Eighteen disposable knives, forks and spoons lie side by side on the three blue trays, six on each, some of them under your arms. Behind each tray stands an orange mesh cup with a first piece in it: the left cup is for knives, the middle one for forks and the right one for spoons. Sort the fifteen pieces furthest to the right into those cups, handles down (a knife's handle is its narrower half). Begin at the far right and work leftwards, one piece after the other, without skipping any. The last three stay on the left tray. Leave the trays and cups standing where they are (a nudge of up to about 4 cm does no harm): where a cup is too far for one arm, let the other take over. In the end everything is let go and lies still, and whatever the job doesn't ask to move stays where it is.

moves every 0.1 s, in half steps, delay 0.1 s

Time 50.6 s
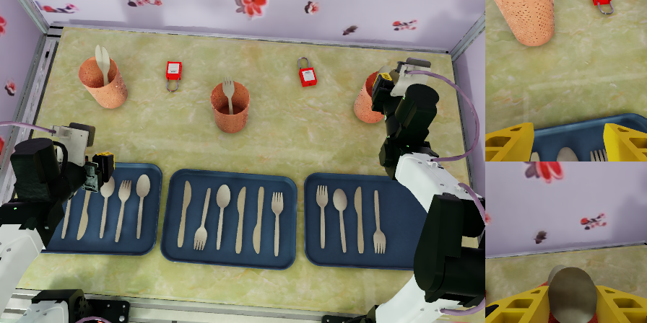C570 R591683363518530594598502481031 L424694324517567572598498479050

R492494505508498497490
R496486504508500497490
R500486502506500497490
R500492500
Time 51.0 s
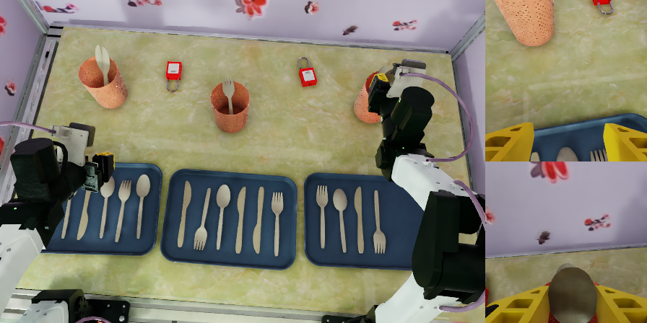C570 R589683363517527595598501482031 L424694324517567572598498479050

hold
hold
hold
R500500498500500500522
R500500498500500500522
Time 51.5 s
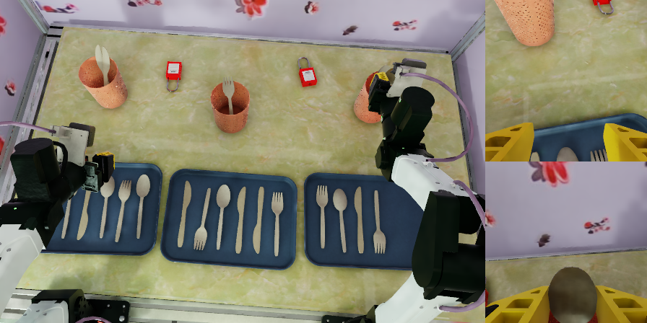C570 R589682363517526595598501482031 L424694324517567572598498479050

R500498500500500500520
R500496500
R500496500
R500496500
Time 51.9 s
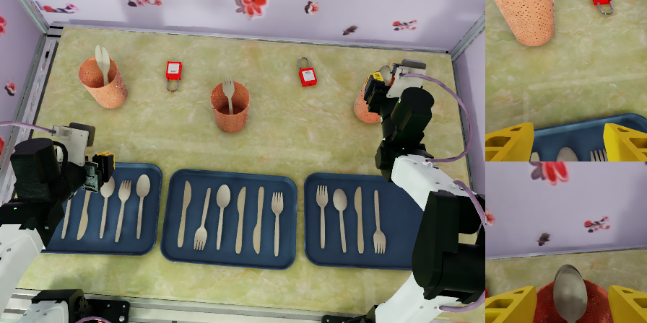C570 R589683363517527595598501482052 L424694324517567572598498479050

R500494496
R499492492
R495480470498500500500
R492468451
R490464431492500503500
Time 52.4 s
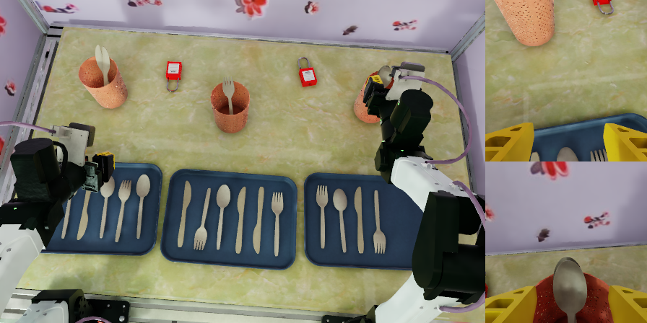C570 R589684361517529594598500482052 L424694324517567572598498479050

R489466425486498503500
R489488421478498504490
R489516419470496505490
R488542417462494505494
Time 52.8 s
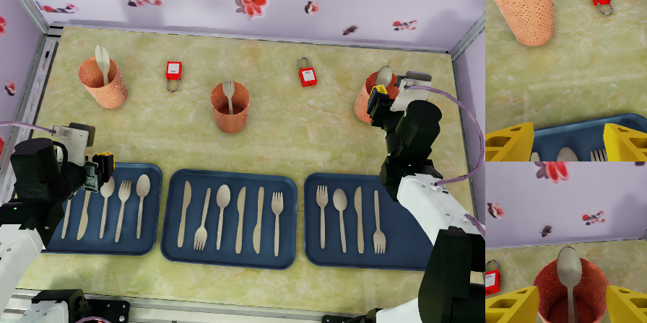C570 R588678350517532593598500482045 L424694324517567572598498479050

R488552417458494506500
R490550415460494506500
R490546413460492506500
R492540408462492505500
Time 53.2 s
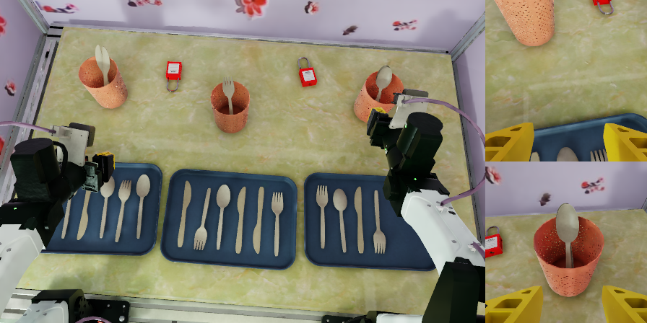C570 R586683339516547587599498483043 L424694324517567572598498479050

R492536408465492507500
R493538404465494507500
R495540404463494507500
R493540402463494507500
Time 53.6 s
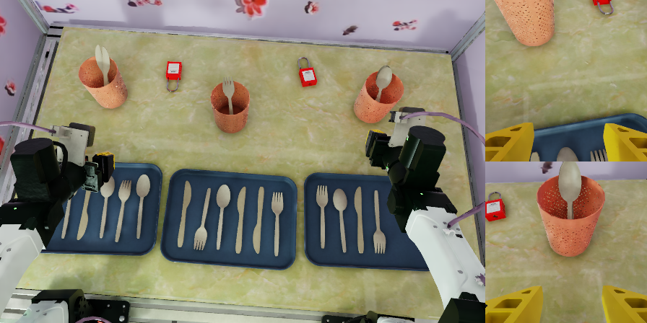C570 R585687328513558580599497486043 L424694324517567572598498479050

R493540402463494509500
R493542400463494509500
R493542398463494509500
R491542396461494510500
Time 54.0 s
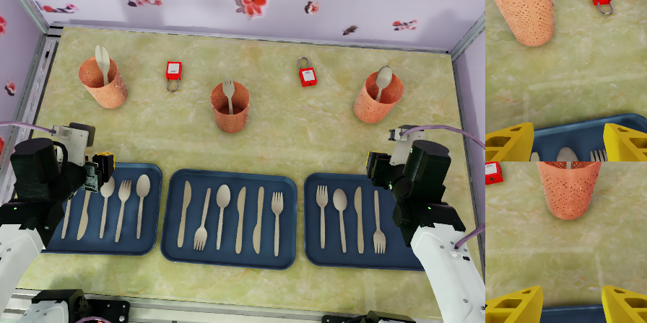C570 R585690317511569571599496488043 L424694324517567572598498479050

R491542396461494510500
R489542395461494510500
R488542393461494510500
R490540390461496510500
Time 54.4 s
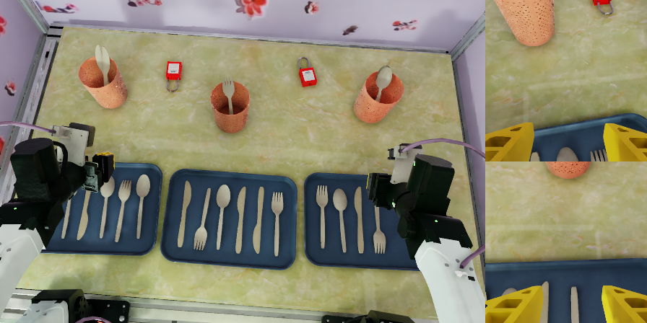C570 R584694307509578562599496490043 L424694324517567572598498479050

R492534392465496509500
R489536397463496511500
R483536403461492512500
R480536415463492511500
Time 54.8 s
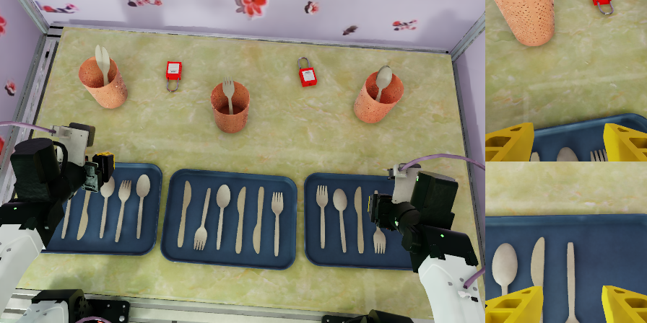C570 R584697294508586550600495493043 L424694324517567572598498479050

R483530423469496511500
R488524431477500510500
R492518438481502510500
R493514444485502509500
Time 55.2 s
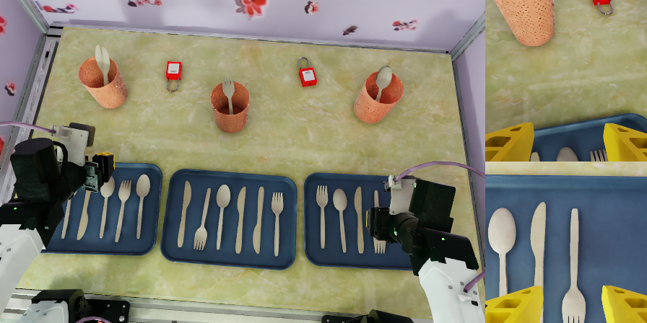C570 R584701287506591541600495495043 L424694324517567572598498479050

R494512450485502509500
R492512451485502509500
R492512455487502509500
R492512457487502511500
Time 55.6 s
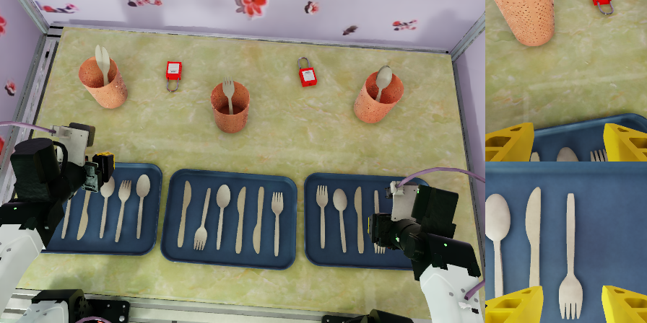C570 R584701284507592539600495494043 L424694324517567572598498479050

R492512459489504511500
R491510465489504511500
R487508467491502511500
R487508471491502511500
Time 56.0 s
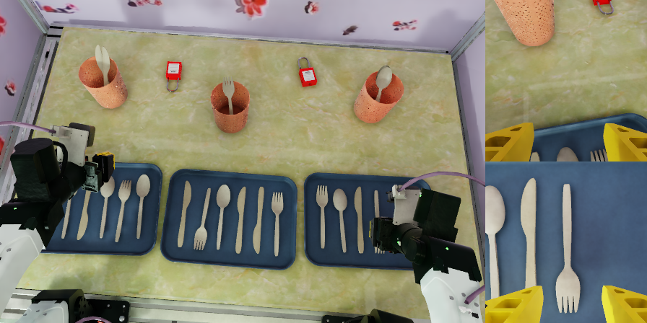C570 R585702282507592538600495493043 L424694324517567572598498479050

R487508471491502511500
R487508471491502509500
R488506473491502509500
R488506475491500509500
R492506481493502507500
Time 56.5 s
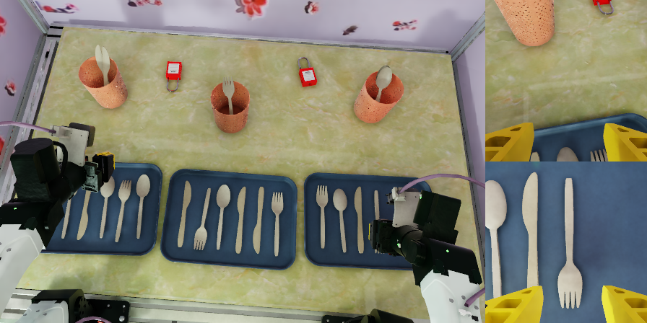C570 R584702280506593537600497493043 L424694324517567572598498479050

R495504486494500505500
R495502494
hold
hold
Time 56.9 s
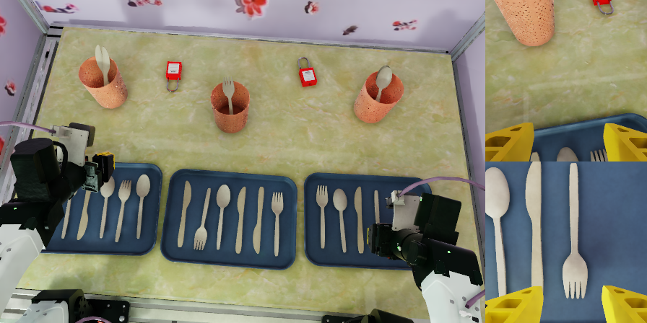C570 R583703278503594534600499493043 L424694324517567572598498479050

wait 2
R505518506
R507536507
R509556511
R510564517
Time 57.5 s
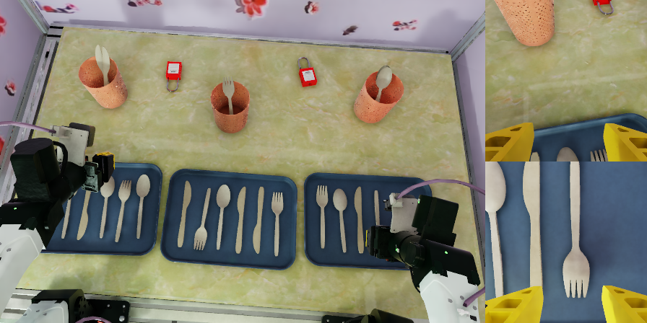C570 R583707277503595532600500493043 L424694324517567573598498479050

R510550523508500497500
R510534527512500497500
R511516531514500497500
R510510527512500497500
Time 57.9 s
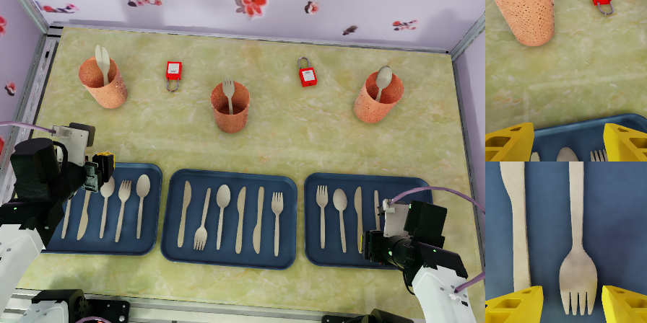C570 R583715276502595530600500492043 L424694324517567572598498479050

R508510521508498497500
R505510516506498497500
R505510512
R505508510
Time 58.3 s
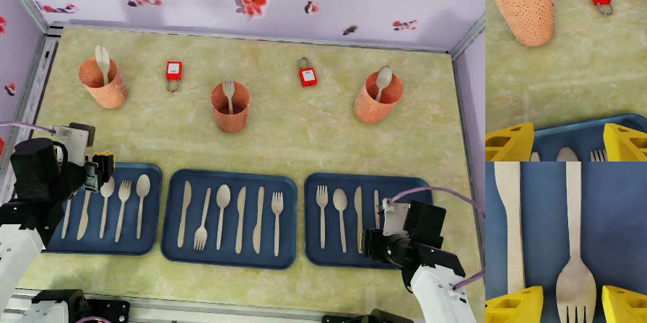C570 R584717277502595532600500492043 L424694324517567573598498479050

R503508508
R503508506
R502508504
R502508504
